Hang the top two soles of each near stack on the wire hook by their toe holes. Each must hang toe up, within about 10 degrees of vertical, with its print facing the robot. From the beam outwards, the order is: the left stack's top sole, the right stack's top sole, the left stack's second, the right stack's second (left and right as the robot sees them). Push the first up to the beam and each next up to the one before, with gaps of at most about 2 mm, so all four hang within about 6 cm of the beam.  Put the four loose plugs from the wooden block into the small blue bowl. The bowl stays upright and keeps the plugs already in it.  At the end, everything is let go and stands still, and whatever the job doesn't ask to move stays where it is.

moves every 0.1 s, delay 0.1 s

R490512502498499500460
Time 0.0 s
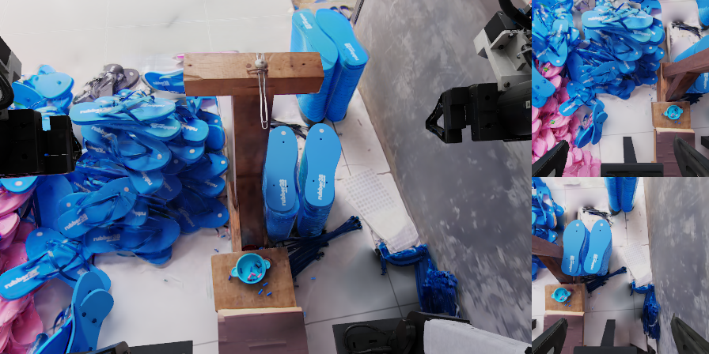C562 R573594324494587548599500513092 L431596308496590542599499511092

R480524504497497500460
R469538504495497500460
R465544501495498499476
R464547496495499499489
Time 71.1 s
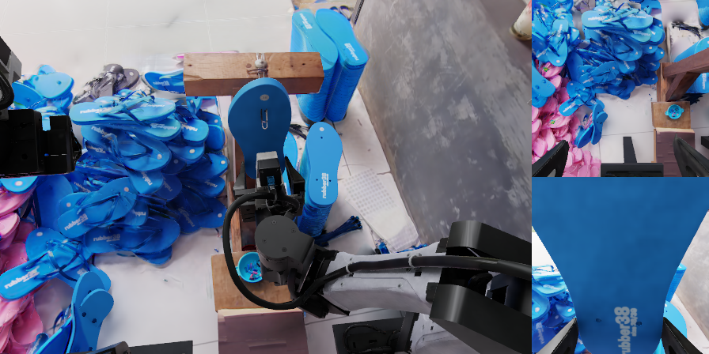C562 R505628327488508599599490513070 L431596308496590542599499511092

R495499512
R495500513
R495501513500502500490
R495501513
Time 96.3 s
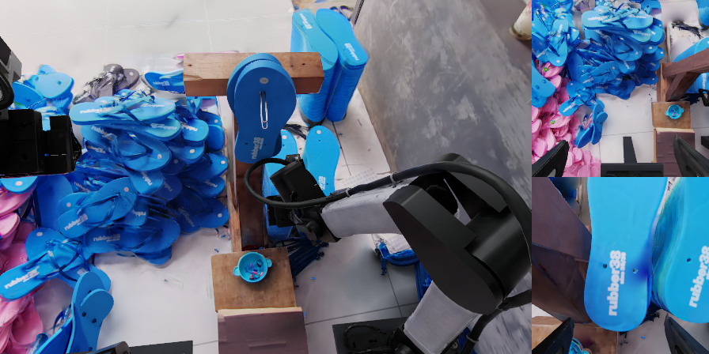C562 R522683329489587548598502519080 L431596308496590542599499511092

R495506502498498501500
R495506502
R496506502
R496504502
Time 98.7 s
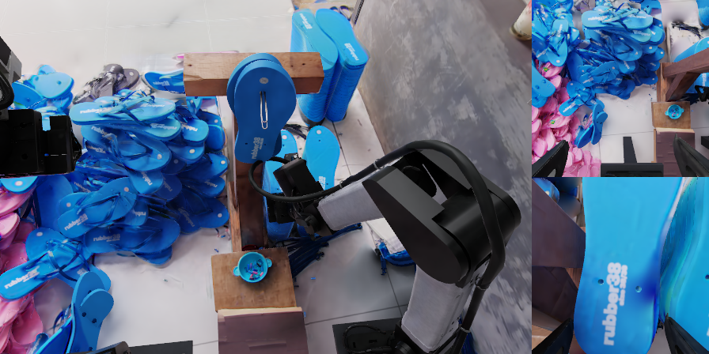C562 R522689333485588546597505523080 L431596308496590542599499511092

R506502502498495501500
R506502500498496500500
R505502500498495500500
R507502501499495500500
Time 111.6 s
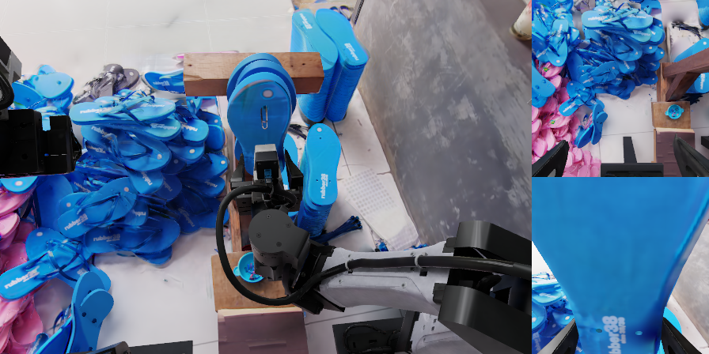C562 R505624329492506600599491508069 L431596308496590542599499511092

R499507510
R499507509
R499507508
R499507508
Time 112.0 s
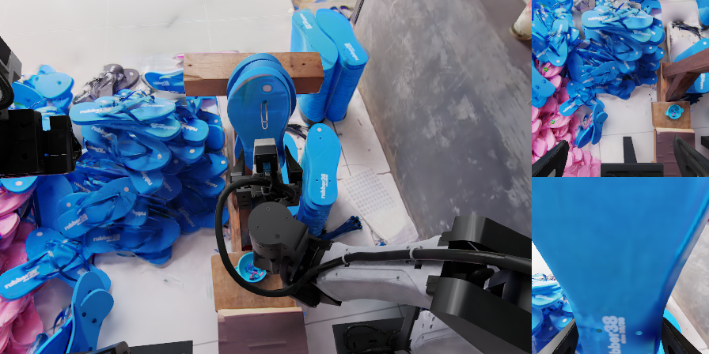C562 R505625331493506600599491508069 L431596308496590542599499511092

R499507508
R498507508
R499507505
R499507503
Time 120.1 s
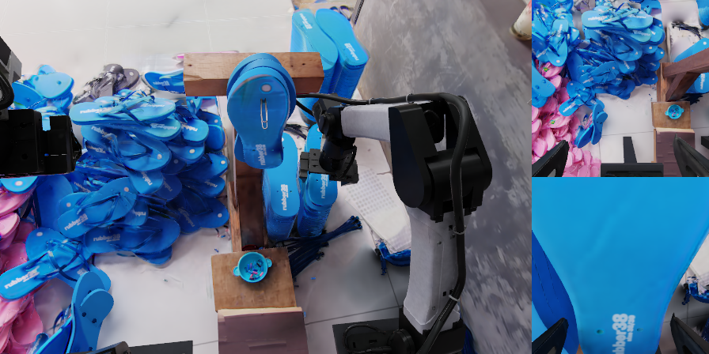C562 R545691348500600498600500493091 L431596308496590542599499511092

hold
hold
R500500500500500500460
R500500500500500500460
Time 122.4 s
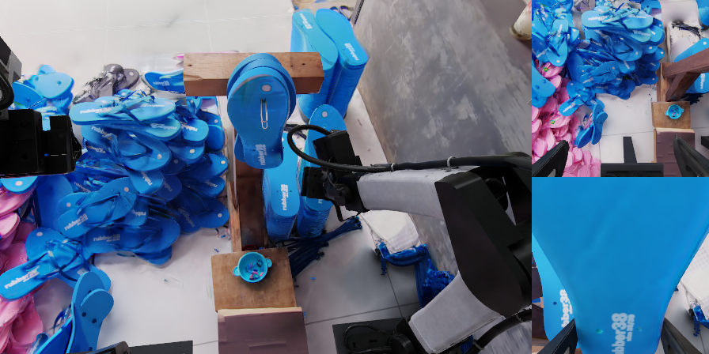C562 R539673338497584555600505497070 L431596308496590542599499511092

R495465472526505497490
R496466471527505498490
R498466471527506499490
R500466473527506499490
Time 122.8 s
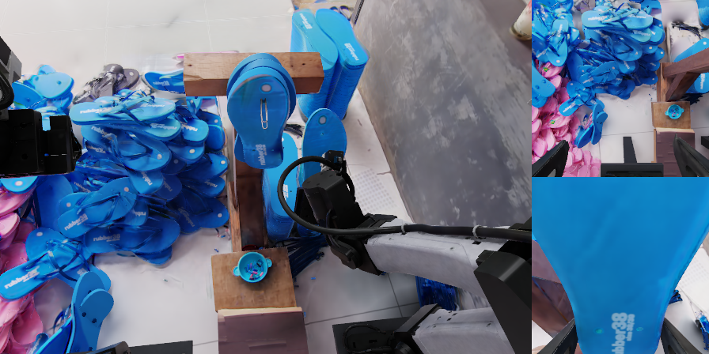C562 R534664327494566575600507501070 L431596308496590542599499511092

R501465474528506500490
R499461477528506501490
R498459478528507501490
R491452480528507502490
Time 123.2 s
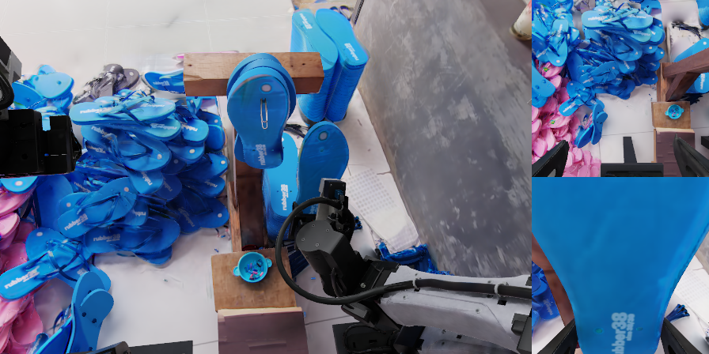C562 R529654317489542590599510507070 L431596308496590542599499511092

R486448481528508501490
R478445485525509500490
R473448488521510496490
R463450497516510495490
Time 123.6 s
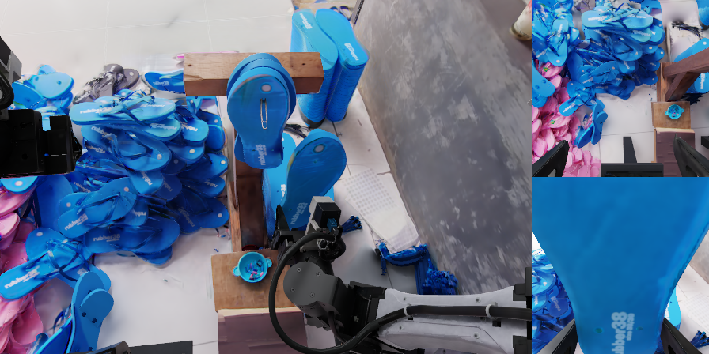C562 R516637310488515598598515510070 L431596308496590542599499511092

R457453503513510494490
R470468506509508493490
R484481505505506492490
R494490505502505492490
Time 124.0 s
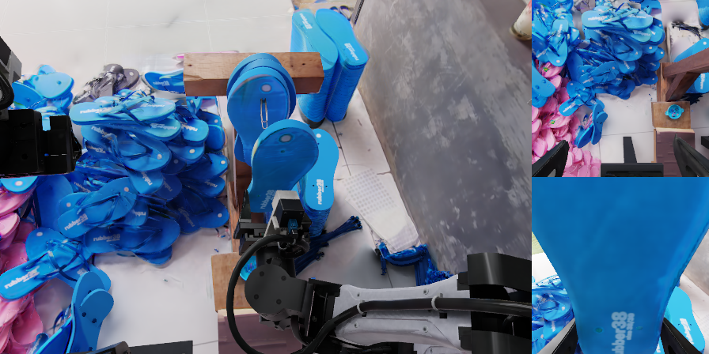C562 R506629312492507599599512507070 L431596308496590542599499511092

R494490506502504495490
R493491506502503497490
R493492507502503497490
R495492506501503498490
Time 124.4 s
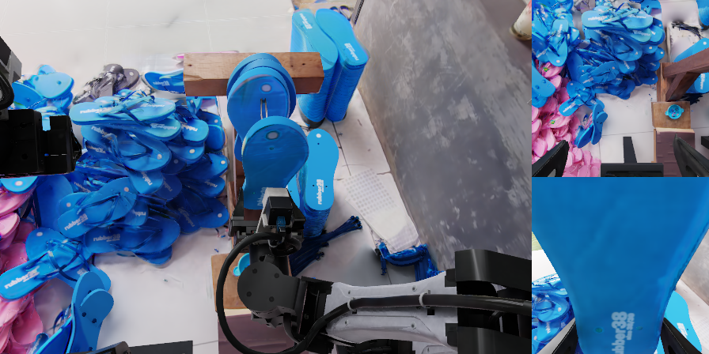C562 R504628313494506600599509506070 L431596308496590542599499511092

R496492505501503499490
R497493503
R498493503
R498494503
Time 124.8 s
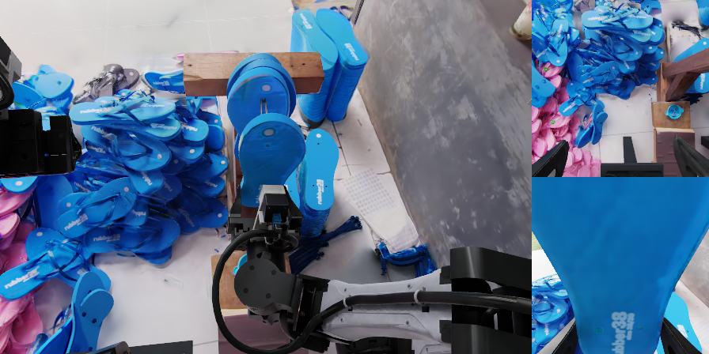C562 R504627313494506600599508506070 L431596308496590542599499511092

R498494503
R499495502
R501497501
hold
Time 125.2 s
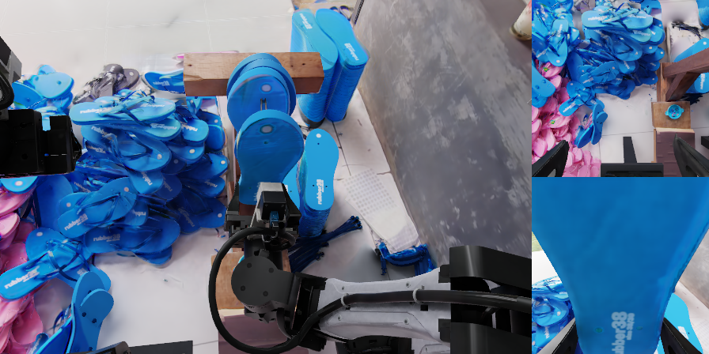C562 R503626314495505600600508504070 L431596308496590542599499511092

hold
hold
hold
hold
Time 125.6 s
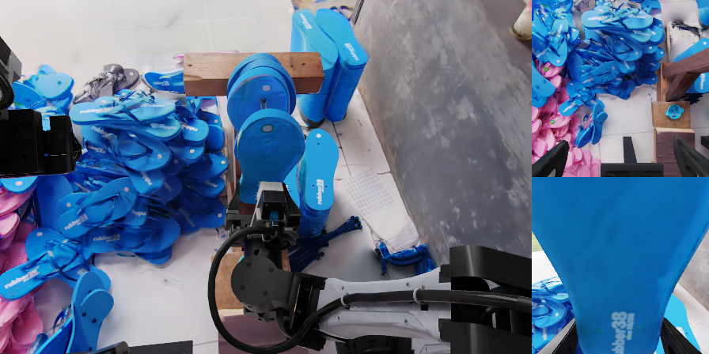C562 R504626314496505600600508503070 L431596308496590542599499511092

R499500502500499500490
R498501504500498500490
R497501505499497500490
R495502505499495500490
R493502505499494501490
R493501505499494501490
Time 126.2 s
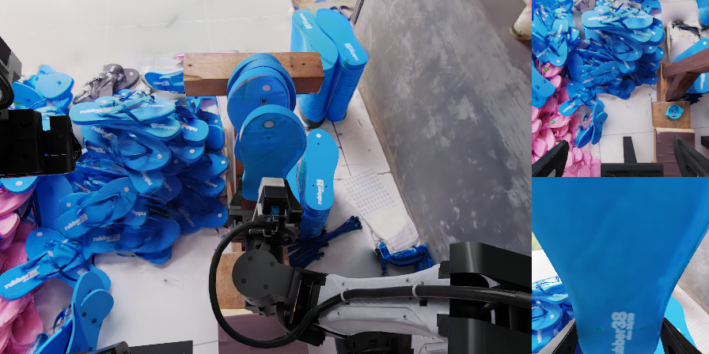C562 R504626316496506600600507503070 L431596308496590542599499511092

R493501505499494501490
R493501505499494501490
R494501506499495501490
R494501507499496501490
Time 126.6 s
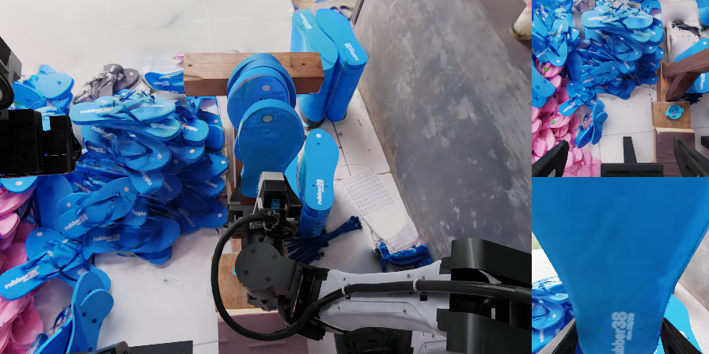C562 R504626319494507600600507505070 L431596308496590542599499511092

R493501508500498501490
R494501508
R494502507500499500490
R494500507500499500490
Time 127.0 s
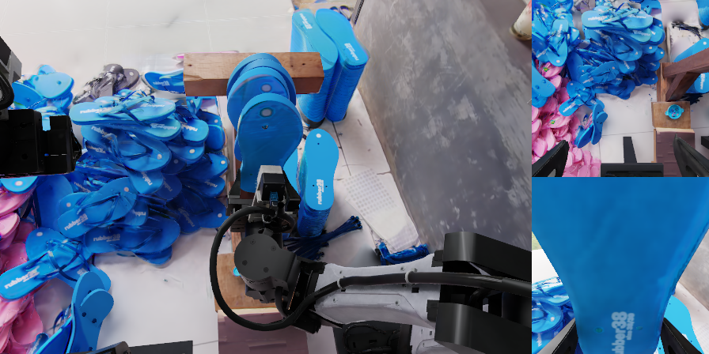C562 R504627321496507600600507504070 L431596308496590542599499511092

R494501507500500500490
R495501506
R495501507
R496501508500499500490
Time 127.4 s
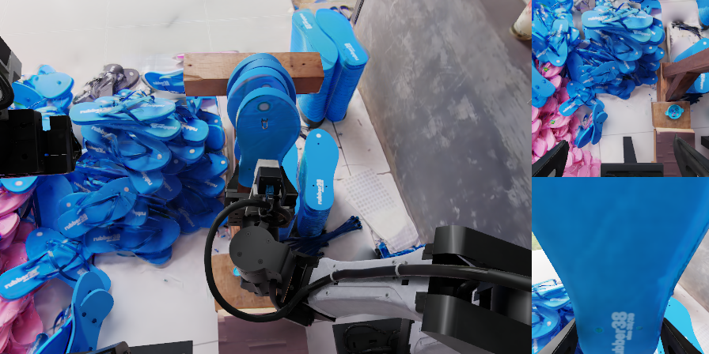C562 R503627324499506600600507501070 L431596308496590542599499511092

R495501507
R494501507
R494501507
R493502507499497501490
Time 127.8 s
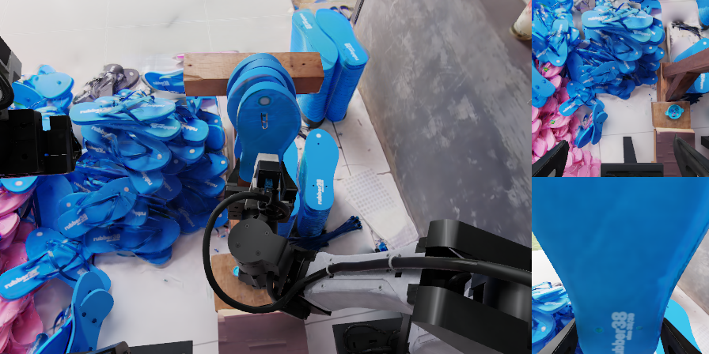C562 R503627327500506600600506499070 L431596308496590542599499511092

R493502507499497501490
R493502507499497501490
R493502506499496501490
R493502505500496501490
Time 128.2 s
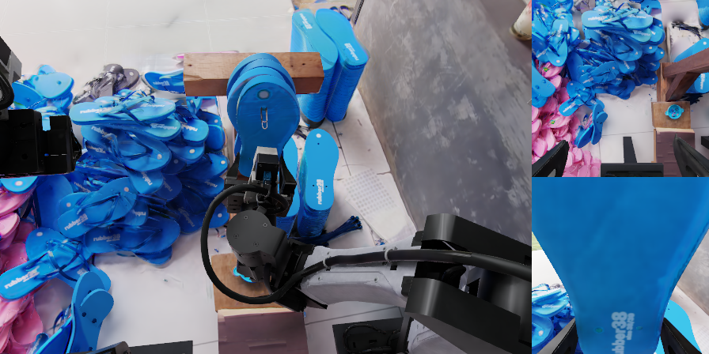C562 R503627329501507600600506499070 L431596308496590542599499511092

R493502504500496501490
R494502504500496501490
R495502503499497500490
R495502502499497500490
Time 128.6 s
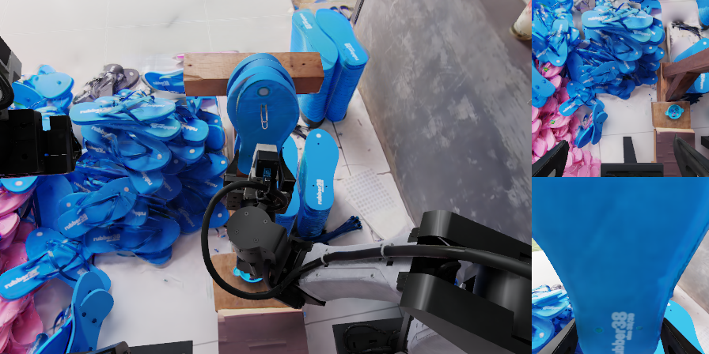C562 R503627330500507600600507499070 L431596308496590542599499511092

R495502502499497500490
R500500500500500500490
hold
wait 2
R499500500500499500523
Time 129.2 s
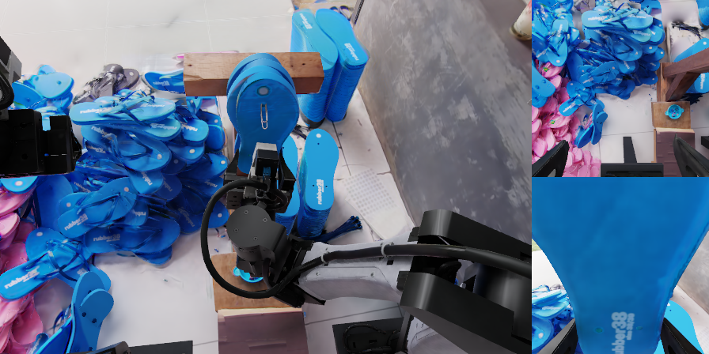C562 R503627330501507600600507499070 L431596308496590542599499511092

R499500500500499500523
R499500500500499500519
hold
hold
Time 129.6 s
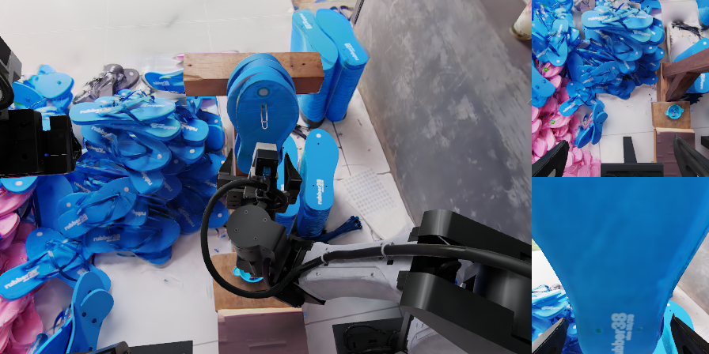C562 R503627330501507600600507499091 L431596308496590542599499511092

hold
R499501490
R499501482
R500501477
R503501481
R507500483
R508500484
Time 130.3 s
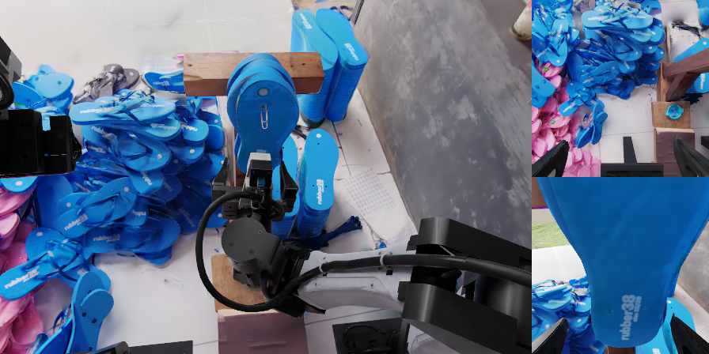C562 R501627325499507600600505501091 L431596308496590542599499511092

R507500483
R507500485
R508500485
R508500485
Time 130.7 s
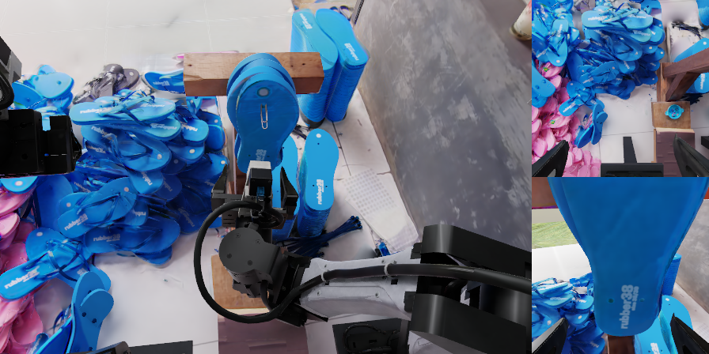C562 R501627322499507600600505501091 L431596308496590542599499511092

R508500485
R507500488
R507500491
R508500494
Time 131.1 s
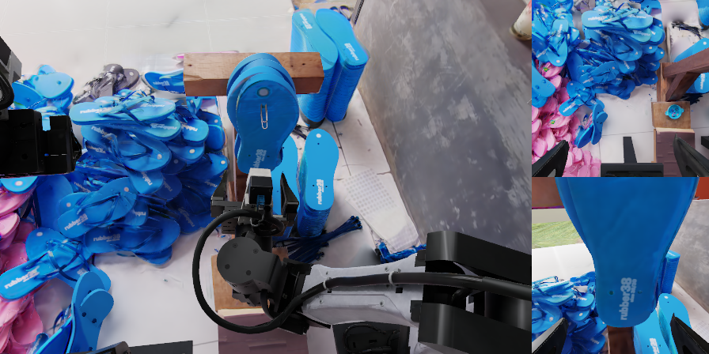C562 R501627319499507600600505501091 L431596308496590542599499511092

R507500494
R507500494
R507500494
R505500496
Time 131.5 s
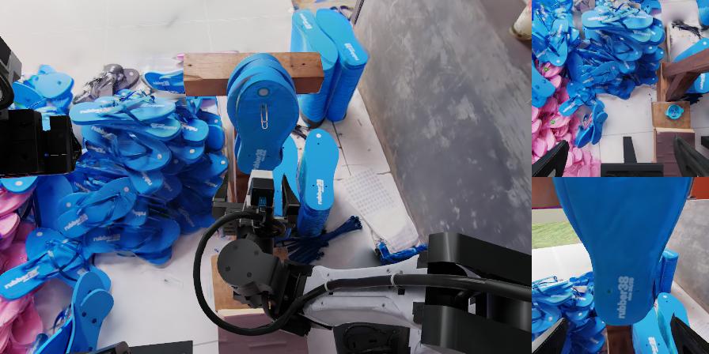C562 R502627319500507600600506500091 L431596308496590542599499511092

R503500498
hold
hold
hold
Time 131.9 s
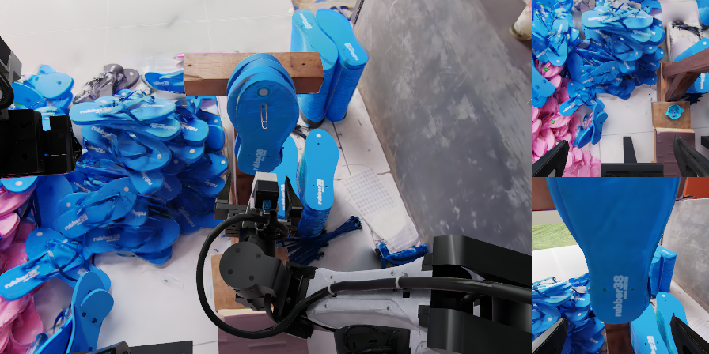C562 R503627318500506600600507499091 L431596308496590542599499511092

hold
hold
hold
hold
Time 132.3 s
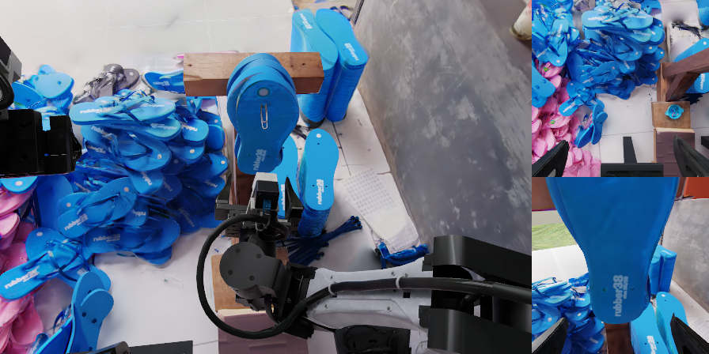C562 R503627318500506600600507499091 L431596308496590542599499511092

hold
hold
hold
hold
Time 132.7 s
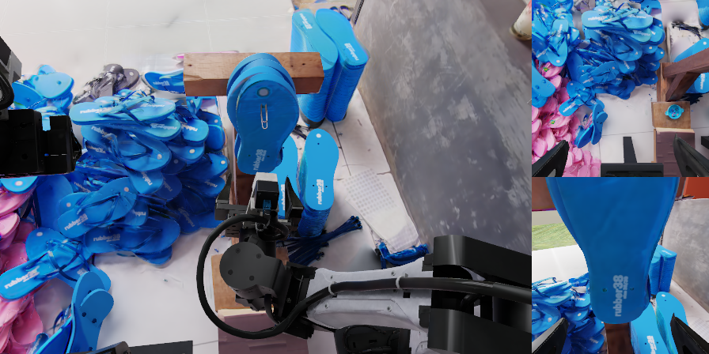C562 R503627318500506600600507499091 L431596308496590542599499511092

hold
hold
hold
hold
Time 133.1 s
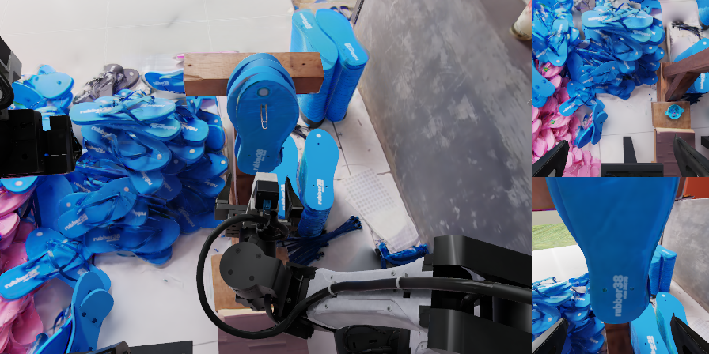C562 R503627318500506600600507499091 L431596308496590542599499511092

done
